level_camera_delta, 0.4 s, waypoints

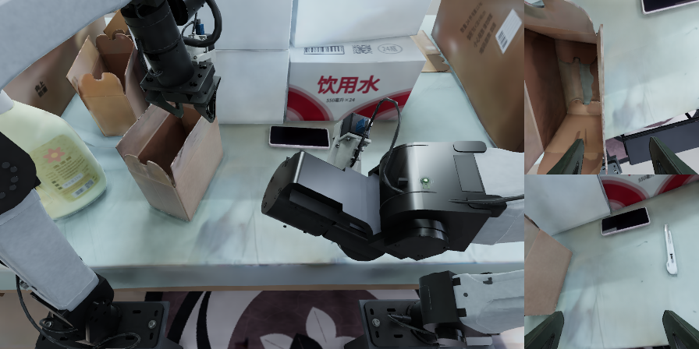R 82 363 265, -9 62 78, 95 30 -12, 92. L -121 326 392, 12 98 12, 95 -8 -29, 62. Camera 558, 0 79 61, 100 0 0

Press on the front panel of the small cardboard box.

R500500500500500500500 L490504503502501510501
